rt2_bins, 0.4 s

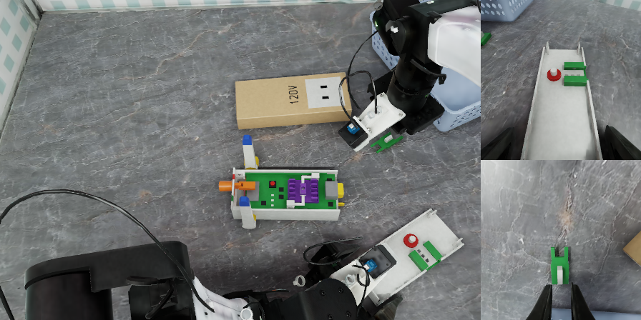R 415 -169 45, 1 1 -100, 81 59 1, 19. L 172 -119 19, 52 -70 -49, -81 -59 -1, 89. Camera -1 5 713, 47 11 -88, 6 -99 -9

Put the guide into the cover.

0 128 128 122 128 128 128 205 130 125 126 128 128 128 8
